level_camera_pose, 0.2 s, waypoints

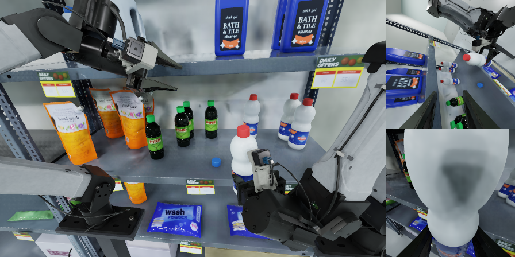R 129 325 352, -22 11 97, 97 -9 23, 63. L -45 61 381, 93 35 7, -30 87 -40, 47. Camera 420, -2 45 90, 100 5 0
R532581338478511597597491523063 L489515345593535507470587460047

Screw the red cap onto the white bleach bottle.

R539578344488510599599492513023 L485512347597521512489583446048
